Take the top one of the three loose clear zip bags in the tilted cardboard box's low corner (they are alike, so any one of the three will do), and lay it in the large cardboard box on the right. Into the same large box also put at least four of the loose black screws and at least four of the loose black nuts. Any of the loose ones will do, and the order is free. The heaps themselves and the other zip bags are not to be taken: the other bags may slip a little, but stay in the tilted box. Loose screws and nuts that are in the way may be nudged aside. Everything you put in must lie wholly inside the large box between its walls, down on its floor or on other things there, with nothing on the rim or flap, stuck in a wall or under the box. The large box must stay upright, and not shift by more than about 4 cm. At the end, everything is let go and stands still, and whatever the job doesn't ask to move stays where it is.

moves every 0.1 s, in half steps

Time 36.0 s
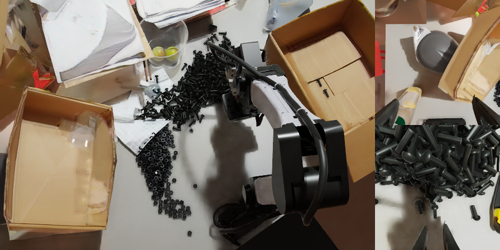C570 R533727341495599514596501527017 L401660270478590537584498554092

R501512496496500495500
R502508497
R501506498
hold
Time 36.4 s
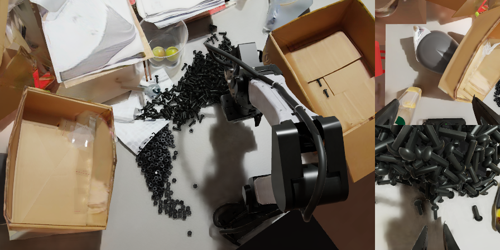C570 R533728340497599513596500527017 L401660270478590537584498554092

hold
hold
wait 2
R500506500497500501500
R499514502494500501500
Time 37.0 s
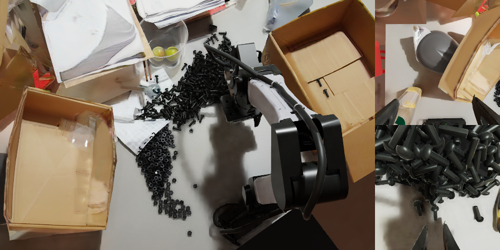C570 R533729340497599512596499527017 L401660270478590537584498554092

R497518501494500501500
R498512503
R498510503497500501500
R497514501494500501500
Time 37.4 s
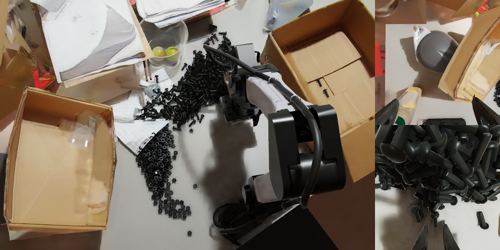C570 R533731340498600509596500527017 L401660270478590537584498554092

R497514501
R498506503
hold
hold
hold
R498500503
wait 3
R498500503499500502495
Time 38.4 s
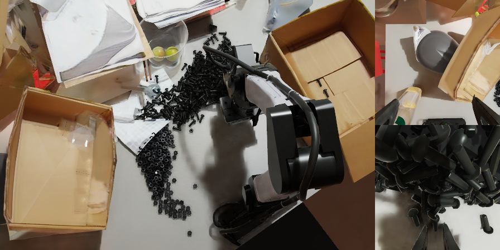C570 R533733340498600508596500527016 L401660270478590537584498554092

R498500503499500502495
R498500503499500502494
R498500503499500502495
R499500502499500502495
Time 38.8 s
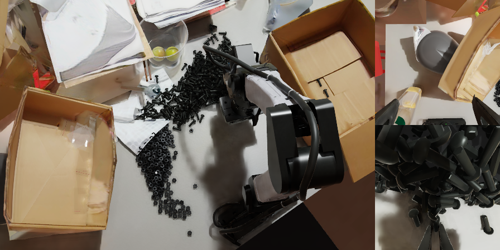C570 R533733340498600508596500527007 L401660270478590537584498554092

R499500502500500500495
R499500502500500500495
hold
hold
R501500503500500500506
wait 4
R500490507504500501500
R499480512509500501500
R506434512509500501500
R515388513509500501500
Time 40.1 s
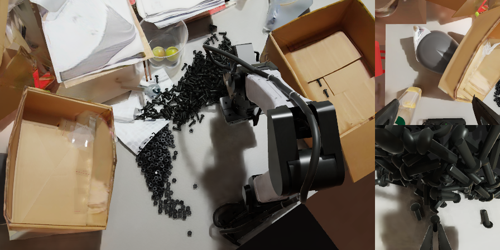C570 R533729338498600505596501527005 L401660270478590537584498554092

R535358527513498502500
R555354536515496503500
R577372526512492501500
R589382523512488501500
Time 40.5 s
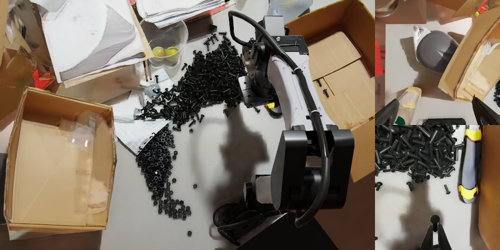C570 R544708341498600506597500524005 L401660270478590537584498554092

R586406521512486501500
R580426519512484501500
R572442511507484500500
R551460507504486501500
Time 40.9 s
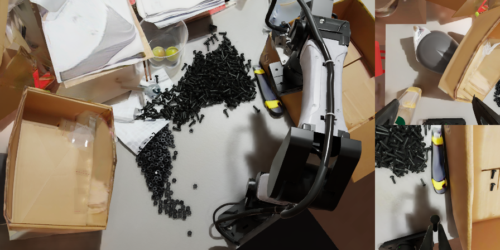C570 R557697344499600509597498526005 L401660270478590537584498554092

R555466509504486501500
R566470507504488501500
R580470507506490499500
R558474504506490499500
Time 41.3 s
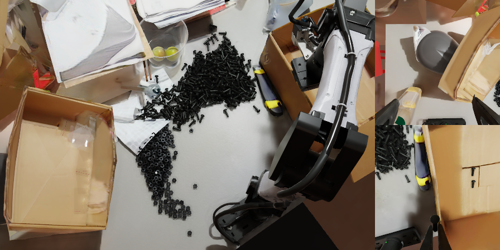C570 R569695345500600509596498527005 L401660270478590537584498554092

R557486506504488501500
R564496506502490501500
R580502504499492502500
R558498504502490501500
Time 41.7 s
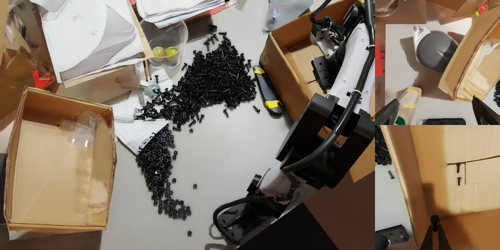C570 R580696346499600507596499528005 L401660270478590537584498554092

R554510503502490501500
R554524506502490501500
R566538507502492501500
R548526504502492501500
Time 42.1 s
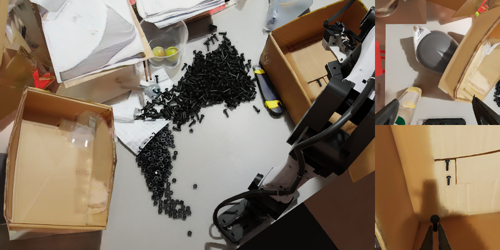C570 R589703346498600504595501530005 L401660270478590537584498554092

R537532503503492499500
R534544507506494499500
R533562498
R521558488497496505500
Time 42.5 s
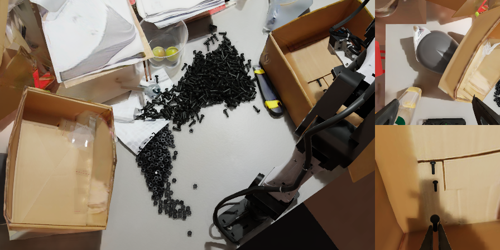C570 R595711348499600506595499532005 L401660270478590537584498554092

R511550488497496505500
R506542492
R504540491
R504536488
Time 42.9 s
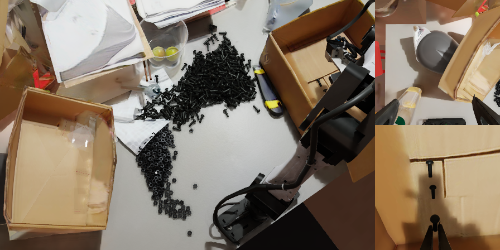C570 R596719348499600506594499533005 L401660270478590537584498554092

R502528490
R502522490
R502520490
R504518491
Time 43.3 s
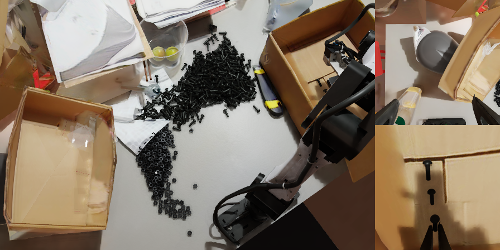C570 R596722348499600506594499533005 L401660270478590537584498554092

R502518490
R502518490
R502514490
R501508491
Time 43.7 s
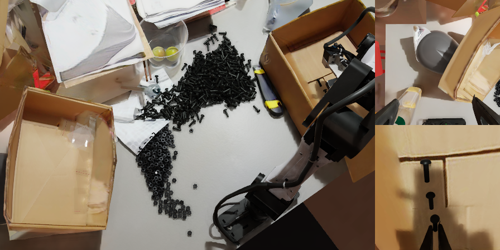C570 R596725348499600505594500533005 L401660270478590537584498554092

R501504491
R503502492
R501502491
R501502491
R500500493
